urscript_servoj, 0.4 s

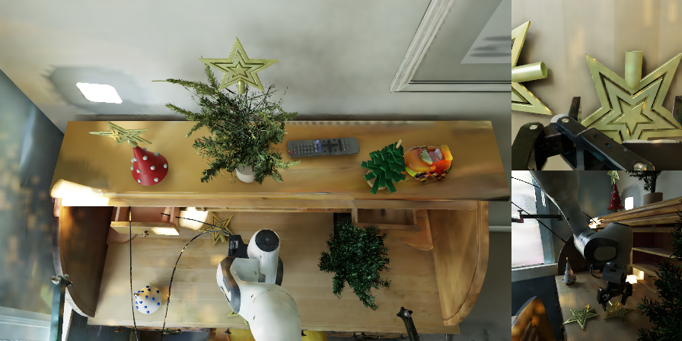R joints 4 32 12 -120 7 152 90, 548 177 17, -5 16 -99, 99 16 -3, 83. Camera 295 53 1413, 40 12 -91, 20 -98 -4
servoj([0.0661, 0.5558, 0.2022, -2.1029, 0.1137, 2.6614, 1.5622])
rq_move(0)

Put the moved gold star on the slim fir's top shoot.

servoj([0.0894, 0.5926, 0.1858, -2.0913, 0.0974, 2.7080, 1.5781])
